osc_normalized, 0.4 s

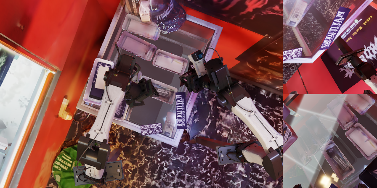R 346 -108 157, 42 51 -75, 38 -85 -36, 63. L 275 53 162, -33 -59 -74, 31 -81 51, 72. Camera 188 96 1333, 9 -1 -100, -14 -99 0

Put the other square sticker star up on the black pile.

[0.165, -0.203, -0.211, -0.261, 0.468, -0.387, -0.29, -0.187, -0.006, -0.147, 0.092, -0.367, -0.565, -0.38]
